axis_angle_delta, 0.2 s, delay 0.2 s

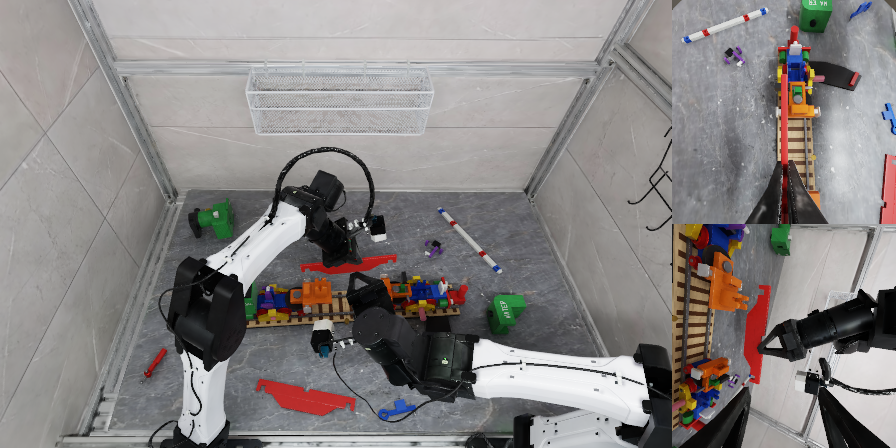R 237 14 262, 89 29 -34, 27 27 93, 64. L 368 11 178, 3 -59 -81, -100 -6 0, 6. Camera -120 65 888, 64 -1 -77, 0 -100 1

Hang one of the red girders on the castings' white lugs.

right position: 0.0 0.0 0.0; gripper: 6.5
left position: 1.3 0.2 -3.2; rotation: 0.86 -0.43 0.26 2.2; gripper: 0.0
